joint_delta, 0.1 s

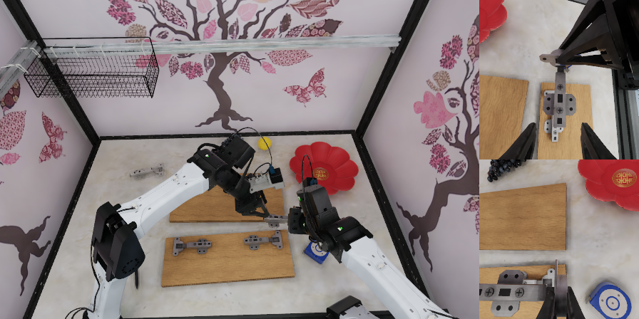R joints 23 57 45 -39 8 24, 266 -215 164, 62 12 -78, -1 -99 -16, 11. L joints -46 120 115 -58 34 30, 279 -117 198, -13 -65 -75, -98 -3 20, 43. Camera -115 -47 891, 63 -1 -77, -2 -100 -1

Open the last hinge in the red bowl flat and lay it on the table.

R502503502505503504489 L500500500500500500501
